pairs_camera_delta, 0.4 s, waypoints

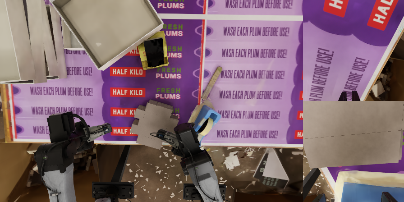R 121 149 763, -8 -13 99, 35 -93 -10, 59. L -250 116 721, 1 -9 100, 28 96 8, 8. Camera 846, -1 14 -99

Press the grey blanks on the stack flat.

R: position x=+38 y=+10 z=-46 rotation rx=+2.9 ry=-2.7 rz=+6.5 grip=+1 | L: position x=+53 y=-32 z=-1 rotation rx=+1.8 ry=-1.6 rz=+9.7 grip=-5
